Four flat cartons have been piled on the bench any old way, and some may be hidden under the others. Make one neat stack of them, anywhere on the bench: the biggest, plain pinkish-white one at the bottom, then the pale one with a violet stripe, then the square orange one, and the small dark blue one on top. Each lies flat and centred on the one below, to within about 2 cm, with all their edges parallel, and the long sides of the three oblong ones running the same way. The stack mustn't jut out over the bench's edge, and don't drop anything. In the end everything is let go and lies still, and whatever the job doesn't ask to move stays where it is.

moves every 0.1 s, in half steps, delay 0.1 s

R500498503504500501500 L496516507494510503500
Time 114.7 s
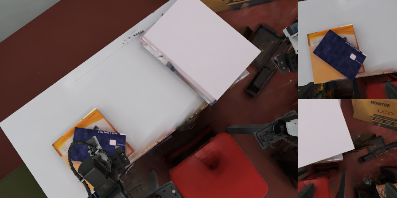C584 R615751317477590538587501550094 L461748226475588541587502550094

R497496506510500504500 L492530514488518508500
R499496504513500504500 L498556523478534509500
R500490503514500505500 L504570531472546512500
R500482500514500505500 L513588539465560511500
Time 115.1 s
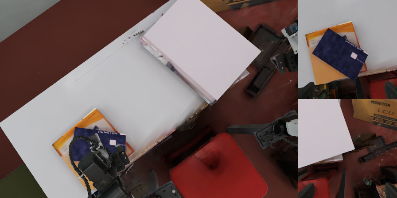C584 R614753317477589539586500550094 L461755228478591536592506539094

R500482500513500504500 L514596540462566514500
R500486500510500504500 L516602542461570513500
R501490499509500502500 L519606542459572512500
R500488497507500501500 L519604542459572512500
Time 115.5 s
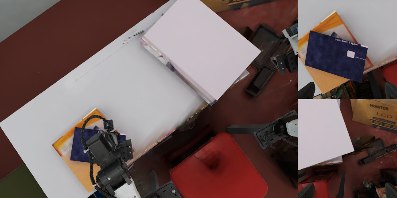C584 R614752317476588541586500550094 L465772235486597522599513505094

R500486497506500503500 L519606539459572512500
R500486497506500503500 L518606536457572512500
R501486499506500503500 L520606535457572512500
R503488494503500500500 L521608533455572510500
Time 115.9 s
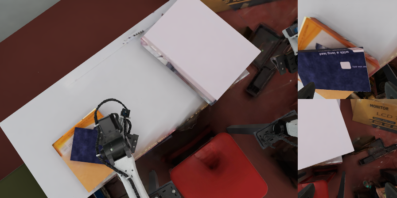C584 R614752317476588541586500550094 L470789242487599505594514468094

R502488491500500500500 L524610530455572508500
R502490491496500499500 L519604526458568507500
R502492491491500498500 L517598523462562506500
R503490494491500498500 L507582510471548505500
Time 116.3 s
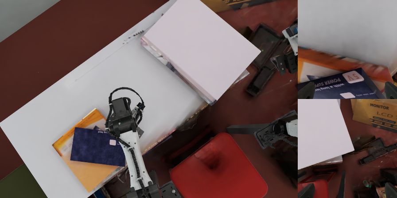C584 R615752317477589539586500550094 L474807249484598491578507437094

R501488496494500497500 L501572501478536504500
R503486494 L495552487486522501500
R501486496 L492542479490512499500
R501486496501500501500 L495532473489506498500
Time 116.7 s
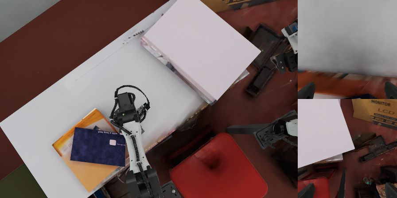C584 R614752317478590537587501550094 L474815251481597488569504428094

R501488496 L497524470489504498500
R501488496 L497516473489502498500
R501488496 L497514473489502498500
R501488496 L498510476489502498500
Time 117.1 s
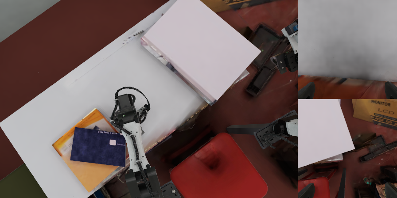C584 R614752317478590537587501550094 L474817250481598488569504428094

R501488496 L498510476489502498500
R501488496 L499508475487502496500
R501490496 L499508475487502496500
R501494496 L500508473487502496500
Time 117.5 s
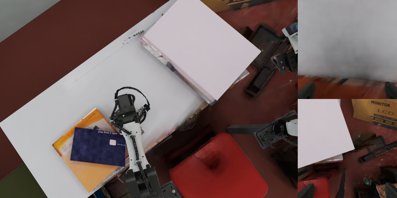C584 R614751317477590538587501550094 L473817250481598488569505428094

R500498497 L500508473487502496500
L500508473487502496500
L500508473487502496500
L500508473487502496500
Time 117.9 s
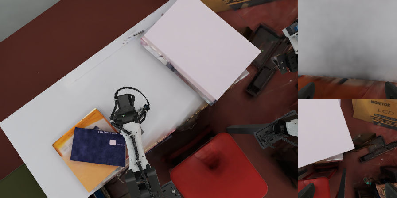C584 R615751317478590537587501550094 L473817250481598488569505428094

L502508474489502498500
L505508477489502498500
L505506480490502499500
L504502484490502499500
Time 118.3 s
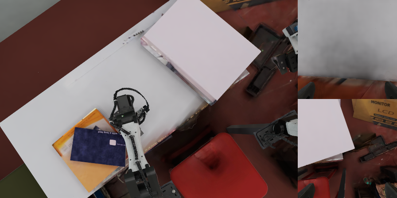C584 R615751317478590537587501550094 L473818249482597487569503427094

L504502484493502499500
L505502486493502499500
L504500487493500499500
L502500489493500499500
L502500489493500499500
L502498489493500499500
L502498489
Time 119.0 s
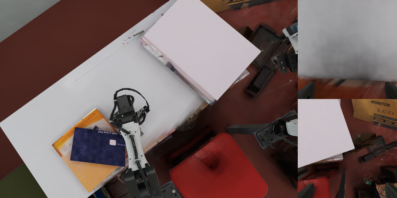C584 R615751317478590537587501550094 L473819248482597486568502427094

L502496489
L502496491
L502496491
L501500484494502500500
L498502479492502500500
L490510472492502500500
L482514470494502500500
L479512467
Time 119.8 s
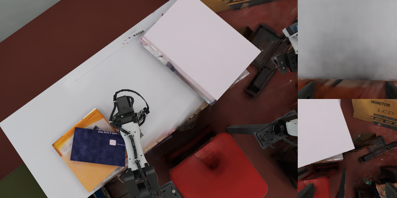C584 R615751317478590537587501550094 L472821245483597482568498427094

L478508474499500501500
L482496487500500503500
L484490488497500506500
L484486485496502507500
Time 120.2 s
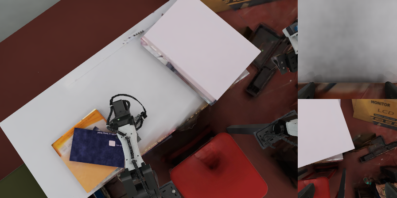C584 R615751317478590537587501550094 L471823242484597480568496427094

L481484482495502509500
L467476480499502513500
L454468479505502515500
L445466471506502514500
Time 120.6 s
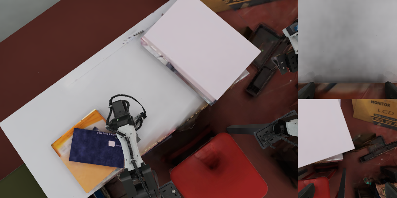C584 R615751317478590537587501550094 L469823240483597480568496427094

L441464467508502515500
L442470466506502514500
L446474464503502514500
L448476465502502513500
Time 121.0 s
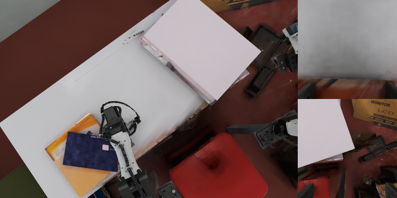C584 R615751317478590537587501550094 L462821235482597482568499426094

L448478465502502513500
L449478464500502511500
L450478462500500511500
L461476469500498511500
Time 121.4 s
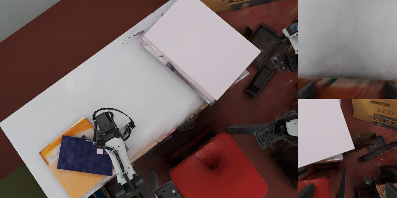C584 R615751317478590537587501550094 L457821231481597482567499426094

L468478473502496510500
L478478482502498510500
L481478488502498510500
L484478491502498510500
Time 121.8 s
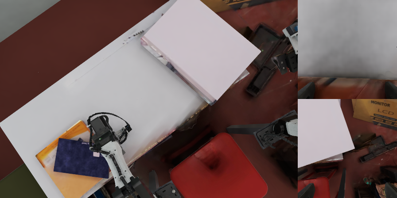C584 R615751317477590537587501550094 L454821228481597482567500426094

L486478492502496510500
L486478492502496510500
L486478492502498510500
L486478492502496510500
L486478492502496510500
L486478492502498510500
L486478492502498510500
L486478492502496510500
L486478492502496510500
L486478492502498510500
L486478492502496510500
L486478492502496510500
L486478492502496510500
L486478492502496510500
L486478492502496510500
L486480492502498510500
L488484495500498508500
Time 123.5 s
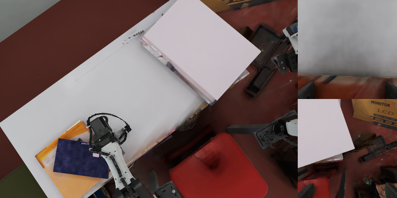C584 R615751317477590538587501550094 L453819228479596483568502427094

L493492496
L494496497
L496498499
L497498497
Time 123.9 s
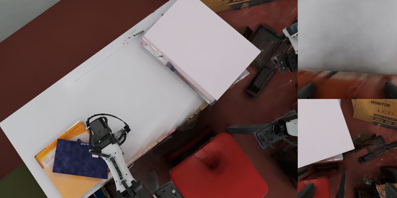C584 R615751317477590538587501550094 L453819227478596483568503427094

L496498499
L494494495
R500500503503500500500 L493490493496498504500
L496490496497496503500
L501490501500498500500
R496504504501498501494 L513482509503496497500
R491506510503494503494 L525474517504496496500
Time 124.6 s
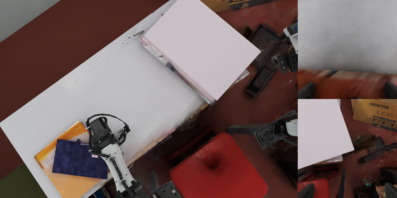C584 R614750317477589540587500550092 L453818227477596483568503427094

R481518526506486505460 L538454524507496490500
R472528539506478508460 L551434530511494485500
R460548558509466511460 L567422554518494478500
R451558574513456515460 L584418572524494471500
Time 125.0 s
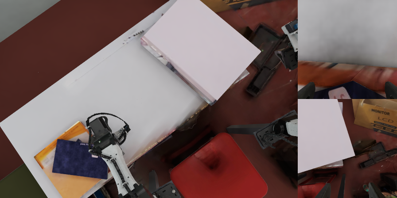C584 R612751321471586542583501555040 L454811229478596484570504429094

R441576590513448518460 L606444598527494462500
R436584599513444518479 L622470610526492454500
R435586598515442519500 L634482626529492451500
R435586595516442521500 L637490637530494449500
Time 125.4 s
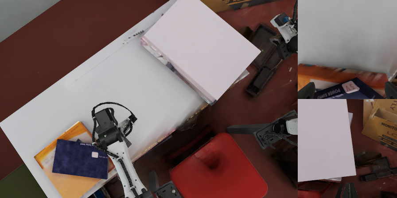C584 R605762335455581538569505572000 L466802244489599499571507430094

R436576593518440522500 L640490646533494449500
R436566596521442522500 L639486650536494449500
R437570592519442523500 L639482653538494450500
R439566590519442526500 L640480658539494449500
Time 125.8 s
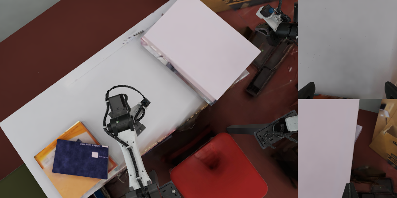C584 R596775348439574529549506587000 L482800262506599513573504432094

R440566586519442526500 L641478660539496449500
R442572580517442526500 L642476661539496449500
R445582569510444525500 L642474658540498450500
R450588560504448525500 L644472657540500450500
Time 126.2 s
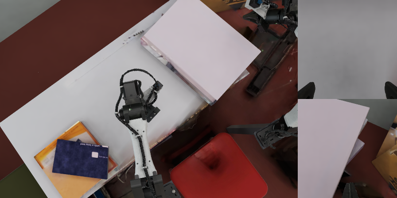C584 R588786364426565518526502597000 L498797281521594528575503434094

R457594544501454523500 L638476649539502452500
R462600530499460518500 L632480640536502455500
R468602506498470514500 L612500617531504463500
R470602488495478512500 L596514599526506472500
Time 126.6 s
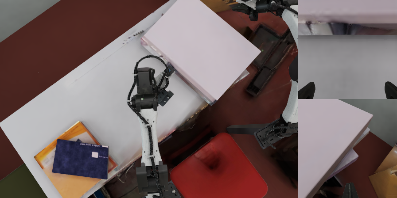C584 R582799375420559508508497600000 L512797298533585541577501436094

R475584474492486509500 L575530572519506479500
R479572470492492506500 L560540556512508484500
R480570463486492503500 L553534540509508487500
R483566460483494504500 L549532529507510487500
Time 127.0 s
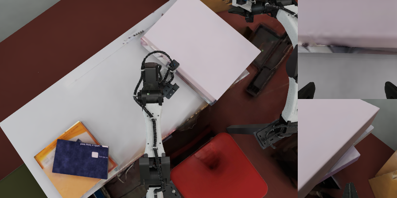C584 R581806373419558506505496600000 L516801304534583544577502437094

R486548468486494503500 L549524523507510487500
R490544469486494503500 L549520521504510487500
R492534473486496503500 L549520518504510487500
R493534472486496503500 L549520518504510487500
